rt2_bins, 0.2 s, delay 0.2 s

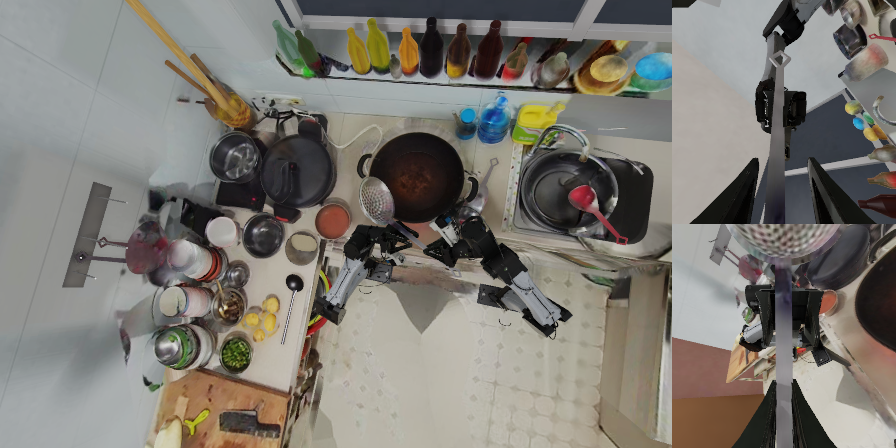R 93 33 425, -17 89 -42, 69 -20 -70, 15. L 117 87 423, 2 -96 29, 69 -20 -69, 51. Camera -16 -7 1622, 11 28 -95, 21 -95 -25

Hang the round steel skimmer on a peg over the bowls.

0 128 128 128 128 128 128 255 128 128 128 128 128 128 113
